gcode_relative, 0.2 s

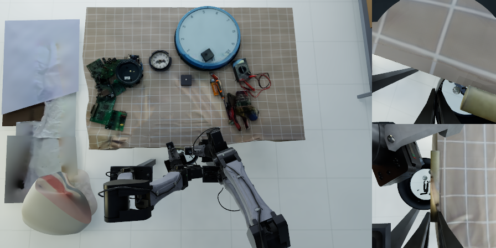R 126 -108 14, 5 44 -90, 100 0 5, 16. L 89 18 -45, 39 17 -91, 33 -94 -4, 6. Camera 161 -44 823, 11 0 -99, 0 -100 0

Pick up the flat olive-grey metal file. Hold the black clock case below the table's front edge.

T1 G91 G1 X9.7 Y-9.2 Z8.8 A2.1 B0.7 C0.1 S0.0
T2 G91 G1 X-13.0 Y1.6 Z0.3 A-0.1 B0.0 C-3.1 S0.0
